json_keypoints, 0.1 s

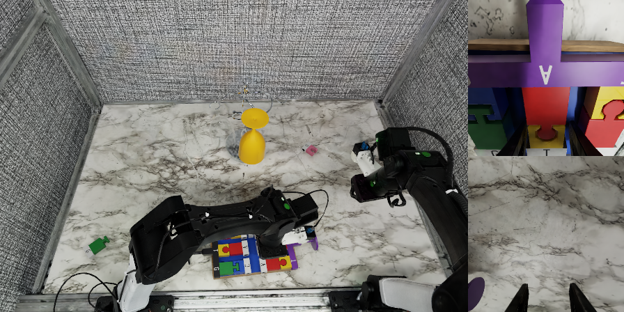R 260 -304 142, 25 5 -97, 17 -99 0, 40. L 146 -47 50, 0 0 -100, -99 -11 0, 40. Camera -92 49 844, 57 -1 -82, -2 -100 0
{"right": {"points": [230.4, -310.0, 257.7, 255.4, -274.9, 141.8, 265.4, -333.8, 141.5]}, "left": {"points": [146.0, -47.1, 170.1, 115.9, -50.8, 50.1, 175.9, -44.0, 50.1]}}

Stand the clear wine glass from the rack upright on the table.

{"right": {"points": [230.6, -310.0, 257.6, 255.6, -274.7, 141.7, 265.7, -334.0, 141.5]}, "left": {"points": [147.1, -47.1, 202.2, 117.3, -52.2, 82.3, 177.0, -45.2, 82.2]}}
